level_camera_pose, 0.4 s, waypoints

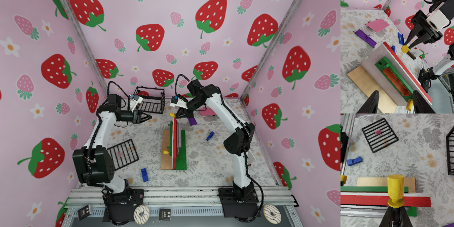R 44 625 481, -68 73 -7, 1 10 99, 9. L -117 596 454, 90 37 24, 43 -64 -64, 45. Camera 878, 0 78 62, 100 0 0
R511656370432573493501510599009 L471649364590537524543436436045

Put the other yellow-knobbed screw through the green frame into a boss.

R497656369425566495502510599001 L471652365589540524545438436045
